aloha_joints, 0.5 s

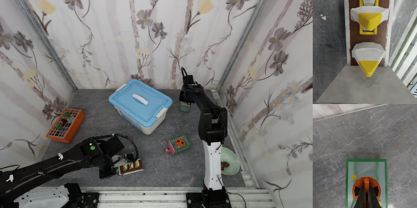R joints 6 136 118 -44 9 17, 574 -273 83, 48 -10 -87, -23 -97 -1, 6. L joints -51 72 47 -61 4 24, 122 143 86, -1 -9 -100, -96 -28 3, 14. Camera -57 -60 803, 63 -1 -77, 0 -100 1
[-0.894, 1.261, 0.824, -1.065, 0.067, 0.411, 0.15, 0.100, 2.367, 2.063, -0.773, 0.155, 0.297, 0.06]

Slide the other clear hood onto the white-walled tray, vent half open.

[-0.715, 1.426, 0.848, -0.865, 0.209, 0.983, 0.00, 0.100, 2.367, 2.063, -0.773, 0.155, 0.297, 0.00]
